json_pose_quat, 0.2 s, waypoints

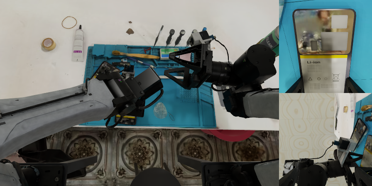R 295 -102 167, 18 98 -1, -3 0 -100, 94. L 221 24 19, 16 1 -99, -11 -99 -3, 68. Camera 93 -18 587, 29 0 -96, -1 -100 0
{"right": {"position": [0.295, -0.102, 0.167], "rotation": [0.702, -0.706, 0.073, -0.054], "gripper": 0.094}, "left": {"position": [0.221, 0.024, 0.019], "rotation": [0.008, -0.995, 0.058, -0.080], "gripper": 0.068}}

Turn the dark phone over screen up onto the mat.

{"right": {"gripper": 0.095}, "left": {"position": [0.223, 0.020, 0.070], "rotation": [-0.051, -0.995, 0.054, -0.073], "gripper": 0.056}}
